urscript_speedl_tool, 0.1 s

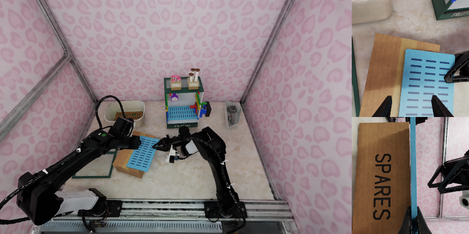R -116 784 434, -96 0 -28, 0 -100 1, 6. L -216 719 426, 19 86 47, 98 -14 -14, 55. Camera 880, 0 77 64, 100 0 0

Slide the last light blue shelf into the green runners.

speedl(in_tool([0.001, 0.008, -0.009, 0.00, -0.04, 0.00]), a=5) # right
rq_move(255) # right
speedl(in_tool([0.000, 0.000, 0.000, 0.00, 0.00, 0.00]), a=5) # left
rq_move(101) # left
